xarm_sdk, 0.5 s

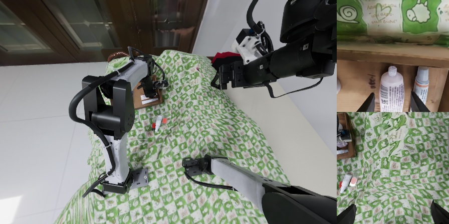R 278 -233 326, 46 1 -89, 0 -100 -1, 92. L 451 37 46, 8 -9 -99, -99 -15 -7, 42. Camera 89 17 568, 39 -13 -91, -15 -99 7
right.set_servo_cartesian([277.6, -233.4, 325.6, -179.4, -27.3, 0.0])
right.set_gripper_position(849)
left.set_servo_cartesian([450.6, 37.3, 45.9, -176.2, -5.5, -81.6])
left.set_gripper_position(389)

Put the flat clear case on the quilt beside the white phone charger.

right.set_servo_cartesian([277.7, -233.4, 325.8, -179.3, -27.4, -0.1])
right.set_gripper_position(850)
left.set_servo_cartesian([418.1, 18.2, 110.3, -176.9, -8.3, -62.4])
left.set_gripper_position(395)
